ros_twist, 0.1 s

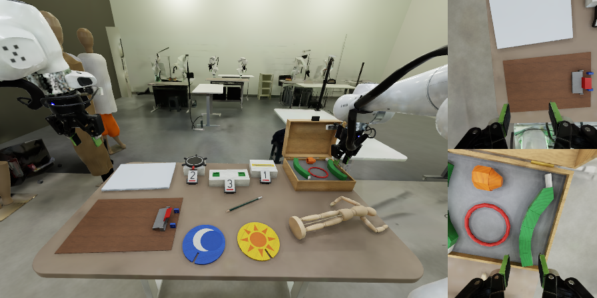R 629 -534 121, 0 0 -100, 22 -98 0, 42. L 420 436 302, 17 -1 -98, 2 -100 1, 56. Camera -87 5 555, 89 0 -46, 1 -100 1

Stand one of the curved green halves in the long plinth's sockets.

right_twist: {linear: {x: 0.000, y: 0.000, z: 0.000}, angular: {x: 0.00, y: 0.00, z: 0.00}}
right_gripper: {position: 0.042}
left_twist: {linear: {x: 0.007, y: -0.006, z: 0.002}, angular: {x: 0.00, y: 0.00, z: 0.00}}
left_gripper: {position: 0.056}
